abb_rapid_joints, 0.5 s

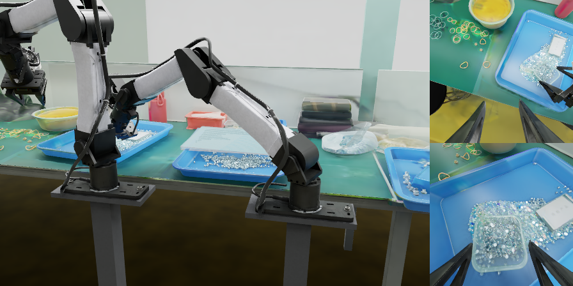R joints 67 150 123 -19 12 10, 294 368 43, 45 57 -69, 78 -62 1, 87. L joints 72 88 72 -53 29 50, 183 531 179, 55 16 -82, 28 -96 0, 51. Camera -807 -226 418, 93 22 -30, 23 -97 0
T_ROB_R: MoveAbsJ [66.6,149.5,123.1,-18.6,11.6,9.8], vmax, fine, tool0;
T_ROB_R: g_MoveTo 87.4;
T_ROB_L: MoveAbsJ [71.6,87.7,72.1,-53.2,28.7,50.3], vmax, fine, tool0;
T_ROB_L: g_MoveTo 51.2;

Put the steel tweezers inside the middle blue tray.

T_ROB_R: MoveAbsJ [66.8,141.6,117.1,-18.9,11.7,10.1], vmax, fine, tool0;
T_ROB_R: g_MoveTo 73.9;
T_ROB_L: g_MoveTo 50.9;
